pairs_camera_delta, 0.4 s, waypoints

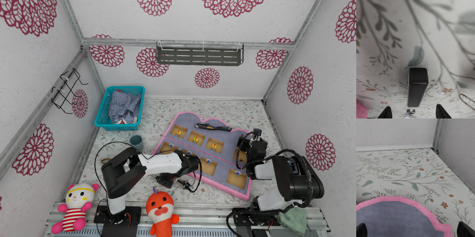R 399 105 928, 29 -54 79, 96 18 -22, 92. L -77 297 842, -40 46 79, -35 73 -59, 45. Camera 876, 1 -64 -77

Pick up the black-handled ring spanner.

R: position x=+0 y=+0 z=+0 rotation rx=+0.1 ry=+0.0 rz=+0.0 | L: position x=-2 y=+14 z=+13 rotation rx=-1.0 ry=+0.1 rz=-1.4 grip=+1
